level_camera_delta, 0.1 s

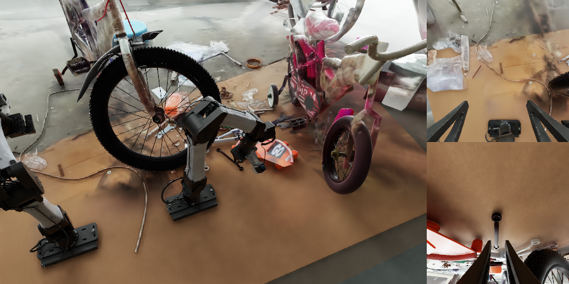R 112 939 785, -21 96 19, -74 -2 -68, 25. L -658 680 675, -18 88 44, 92 -1 39, 95. Camera 989, 0 73 69, 100 0 0

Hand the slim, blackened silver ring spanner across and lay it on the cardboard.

R510524503502500496499
